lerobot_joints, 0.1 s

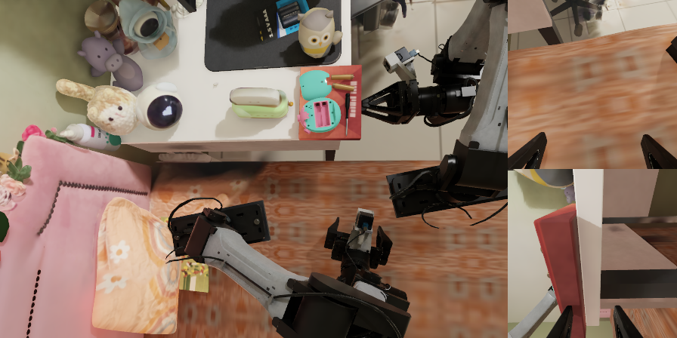R joints -20 156 50 -76 -79 -91, 193 -124 175, 15 99 0, -2 1 -100, 40. L joints -123 144 58 -14 -42 -104, -55 -63 35, 63 -26 -73, -39 -92 -1, 95. Camera -2 2 905, 15 18 -97, -18 -96 -21
{"right_j1.pos": -19.9, "right_j2.pos": 155.7, "right_j3.pos": 50.1, "right_j4.pos": -76.0, "right_j5.pos": -78.5, "right_j6.pos": -90.7, "right_grip.pos": 42, "left_j1.pos": -123.3, "left_j2.pos": 144.0, "left_j3.pos": 58.2, "left_j4.pos": -14.5, "left_j5.pos": -41.9, "left_j6.pos": -104.3, "left_grip.pos": 100}

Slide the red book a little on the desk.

{"right_j1.pos": -16.2, "right_j2.pos": 155.6, "right_j3.pos": 49.3, "right_j4.pos": -74.0, "right_j5.pos": -82.5, "right_j6.pos": -89.7, "right_grip.pos": 42, "left_j1.pos": -123.3, "left_j2.pos": 144.0, "left_j3.pos": 58.2, "left_j4.pos": -14.5, "left_j5.pos": -41.9, "left_j6.pos": -104.3, "left_grip.pos": 100}
